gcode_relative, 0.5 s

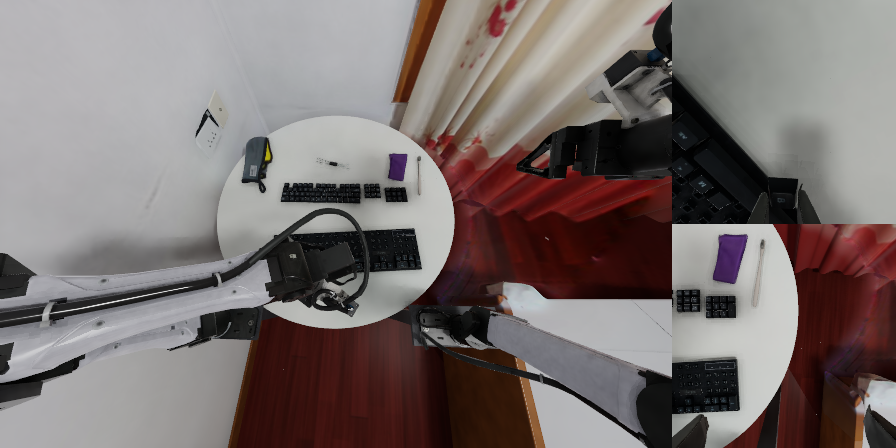R 273 -352 315, 46 2 -89, 2 -100 -1, 92. L 104 51 50, 3 -9 -100, -85 52 -7, 15. Camera 54 -3 573, 38 2 -92, 3 -100 -1

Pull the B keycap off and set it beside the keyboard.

T2 G91 G1 X-1.7 Y4.7 Z-14.9 A3.4 B1.1 C-7.2 S10.1
